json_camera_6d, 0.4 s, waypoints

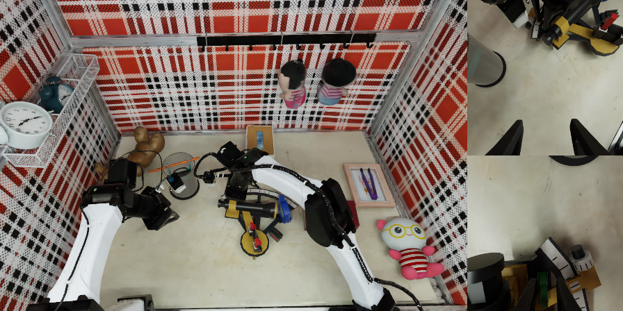R -4 137 953, -23 50 83, 20 -82 54, 22. L -179 159 782, 48 28 84, 58 62 -53, 46. Camera 898, -1 -64 -77
{"right": {"position": [-0.004, 0.137, 0.953], "rotation": [-0.955, -0.285, -0.086, 0.195, -0.816, 0.544], "gripper": 0.022}, "left": {"position": [-0.179, 0.159, 0.782], "rotation": [0.664, -0.736, -0.135, 0.577, 0.618, -0.533], "gripper": 0.046}}

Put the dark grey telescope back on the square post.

{"right": {"position": [-0.004, 0.138, 0.956], "rotation": [-0.956, -0.279, -0.087, 0.189, -0.819, 0.542], "gripper": 0.021}, "left": {"position": [-0.179, 0.159, 0.782], "rotation": [0.664, -0.736, -0.135, 0.577, 0.618, -0.533], "gripper": 0.046}}
